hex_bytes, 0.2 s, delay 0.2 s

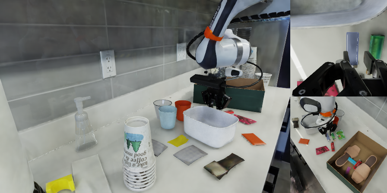R 296 335 728, 1 100 0, -55 1 84, 28. Camera 373, -1 32 95, 100 4 0

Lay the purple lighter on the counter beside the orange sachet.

5C882F69E7F080097DAA6
